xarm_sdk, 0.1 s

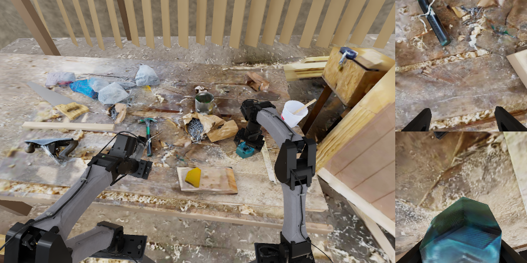R 413 -195 98, -5 0 -100, -44 -90 3, 78. L 269 258 136, 46 -11 -88, -23 -97 0, 78. Camera -104 24 852, 62 1 -78, 5 -100 2
right.set_servo_cartesian([413.4, -194.7, 98.4, 178.5, 2.7, -26.3])
right.set_gripper_position(716)
left.set_servo_cartesian([269.3, 258.4, 135.7, 179.9, -28.1, -13.4])
left.set_gripper_position(721)

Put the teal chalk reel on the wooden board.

right.set_servo_cartesian([387.0, -166.1, 107.0, 179.7, 1.3, -24.8])
right.set_gripper_position(666)
left.set_servo_cartesian([269.2, 258.3, 135.5, 179.9, -28.2, -13.4])
left.set_gripper_position(727)
